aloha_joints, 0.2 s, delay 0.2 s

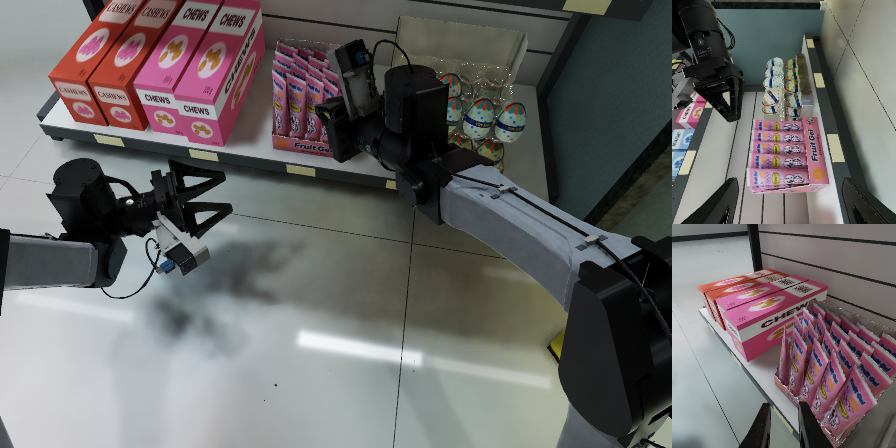R joints 24 110 86 8 -13 -3, 523 -39 182, 77 58 -28, 60 -80 -1, 21. L joints -4 118 56 57 68 94, 439 123 84, 31 -95 -3, -2 3 -100, 76. Camera 9 -17 641, 56 -5 -83, -3 -100 4
[-0.070, 2.061, 0.985, 0.994, 1.181, 1.640, 0.82, 0.414, 1.927, 1.500, 0.139, -0.220, -0.054, 0.23]

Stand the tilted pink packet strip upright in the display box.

done
